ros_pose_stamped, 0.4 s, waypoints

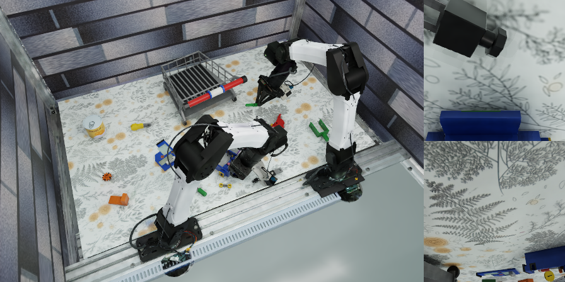R 342 -175 91, -6 55 -83, -100 -2 6, 12. L 135 7 34, 28 19 -94, -51 86 2, 65. Camera -344 303 955, 55 -22 -81, -38 -92 0
right_pose: {position: {x: 0.3415, y: -0.1752, z: 0.0907}, orientation: {x: -0.678, y: 0.676, z: 0.224, w: 0.181}}
right_gripper: {position: 0.0120}
left_pose: {position: {x: 0.1351, y: 0.0070, z: 0.0342}, orientation: {x: -0.262, y: 0.950, z: 0.053, w: 0.161}}
left_gripper: {position: 0.0653}

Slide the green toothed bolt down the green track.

right_pose: {position: {x: 0.3414, y: -0.1757, z: 0.0911}, orientation: {x: -0.678, y: 0.676, z: 0.225, w: 0.179}}
right_gripper: {position: 0.0077}
left_pose: {position: {x: 0.1397, y: 0.0036, z: 0.0347}, orientation: {x: -0.258, y: 0.950, z: 0.044, w: 0.168}}
left_gripper: {position: 0.0658}
